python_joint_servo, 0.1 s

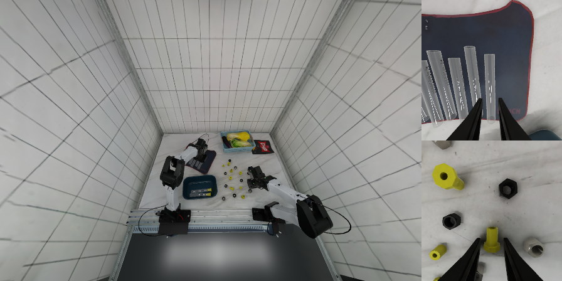R joints 26 67 26 -29 4 8, 212 -235 14, 33 6 -94, 20 -98 0, 37. L joints -21 113 81 -43 1 5, 397 146 55, 25 -12 -96, -44 -90 -1, 24. Camera -126 69 923, 64 0 -76, -1 -100 0
right.servo_j([0.457, 1.177, 0.455, -0.512, 0.063, 0.146])
right.gripper.move(0.037)
left.servo_j([-0.370, 1.966, 1.420, -0.749, 0.019, 0.085])
left.gripper.move(0.024)

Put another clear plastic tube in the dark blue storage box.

right.servo_j([0.455, 1.181, 0.453, -0.521, 0.059, 0.143])
right.gripper.move(0.036)
left.servo_j([-0.366, 2.004, 1.415, -0.717, 0.024, 0.078])
